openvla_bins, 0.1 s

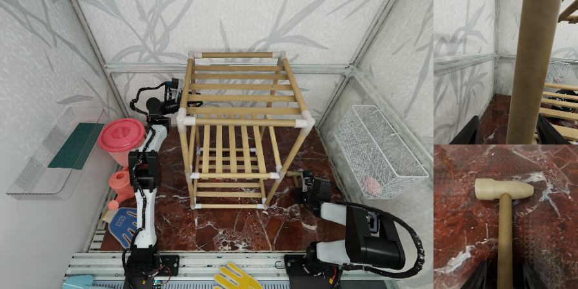R 393 223 953, -2 -5 100, 100 2 2, 40. L -76 -193 848, 97 -25 -1, 17 69 -71, 59. Camera 893, 1 -63 -78

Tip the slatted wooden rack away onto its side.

128 128 128 128 128 128 106 128 128 128 128 128 128 184
